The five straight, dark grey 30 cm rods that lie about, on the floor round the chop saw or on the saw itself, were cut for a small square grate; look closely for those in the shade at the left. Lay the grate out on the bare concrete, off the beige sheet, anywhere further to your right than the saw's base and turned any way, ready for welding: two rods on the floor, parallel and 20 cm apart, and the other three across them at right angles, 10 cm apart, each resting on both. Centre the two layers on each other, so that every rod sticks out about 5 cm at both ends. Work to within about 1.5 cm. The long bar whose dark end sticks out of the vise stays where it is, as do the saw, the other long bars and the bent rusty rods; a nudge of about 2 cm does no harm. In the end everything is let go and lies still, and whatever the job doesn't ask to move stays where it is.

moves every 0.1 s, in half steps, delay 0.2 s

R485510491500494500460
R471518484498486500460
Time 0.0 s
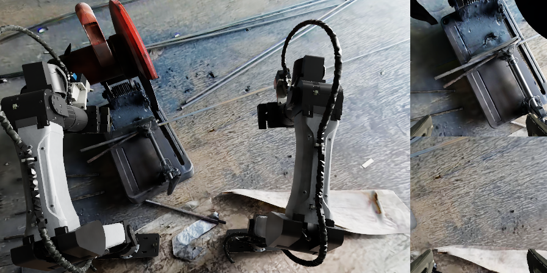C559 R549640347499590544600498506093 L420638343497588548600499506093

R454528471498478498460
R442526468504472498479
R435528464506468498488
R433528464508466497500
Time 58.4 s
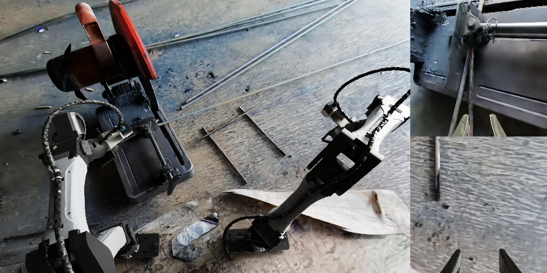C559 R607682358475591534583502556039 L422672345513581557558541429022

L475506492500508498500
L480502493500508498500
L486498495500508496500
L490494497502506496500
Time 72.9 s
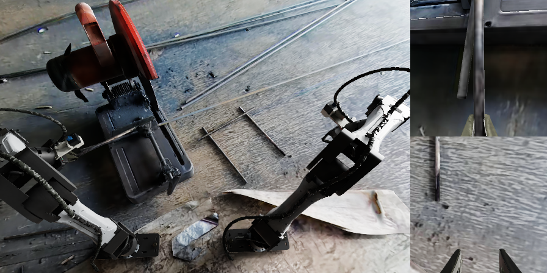C559 R607682358475591534583502556039 L383690342533586540554518418011

L493500478488498495491
L497500480490500495491
L497502482490500495491
L497500482490500497491
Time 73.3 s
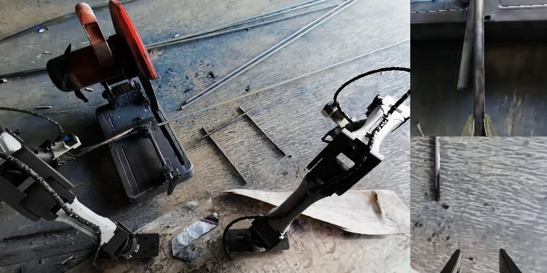C559 R607682358475591534583502556039 L381690341534586538555515418011

L501500484492500497491
L503502488494500496491
L507502489
L508502493
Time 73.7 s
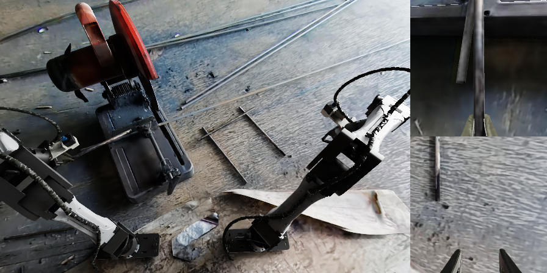C559 R607682358475591534583502556039 L380690340533587536555513418011

L508500497
L506500500
L504500500
hold
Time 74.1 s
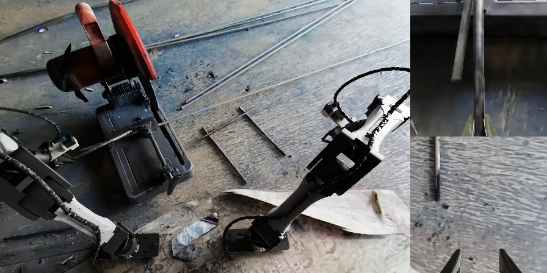C559 R607682358475591534583502556039 L381690339535587535556511418011

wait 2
L506484496
L509468487
L520444477
L530422466
L559408456504500502491
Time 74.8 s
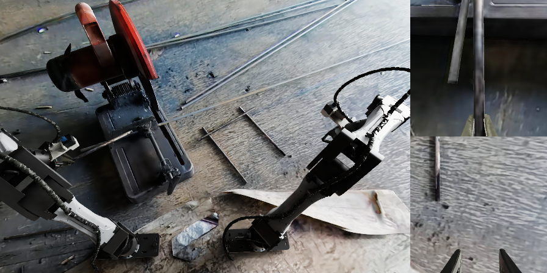C559 R607682358475591534583502556039 L382689338536587534556509417011

L585402450
L601420457504498498491
L610444465499498492491
L603464477499498488491
